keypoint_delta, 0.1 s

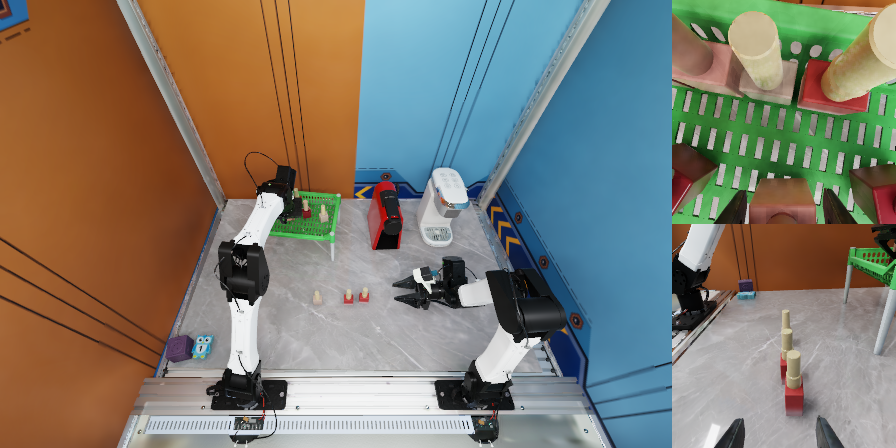R 187 796 388, -100 8 1, 1 3 100, 43. L -172 745 672, -3 87 49, 100 1 5, 45. Camera 892, 0 77 64, 100 1 0

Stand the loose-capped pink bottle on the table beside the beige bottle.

R500500500500500505500499496 L501502500493500498504499499
